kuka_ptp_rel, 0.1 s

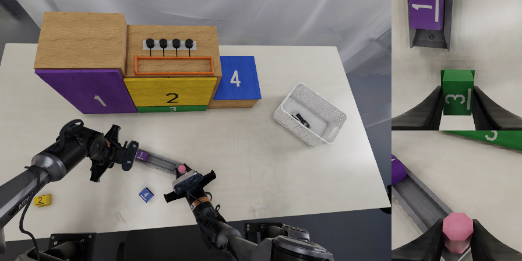R joints 77 111 -27 60 -48 -12, 221 -25 40, 76 32 -57, 40 -92 1, 24. L joints -22 99 -52 0 47 86, 272 191 54, 3 2 -100, -95 31 -3, 25. Camera 150 -6 707, 29 -10 -95, -5 -99 9

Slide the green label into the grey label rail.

R: GRIP(0.0)
L: PTP_REL {A1 -0.15, A2 1.59, A3 -1.43, A4 -0.21, A5 -0.08, A6 0.78}
L: GRIP(0.0)
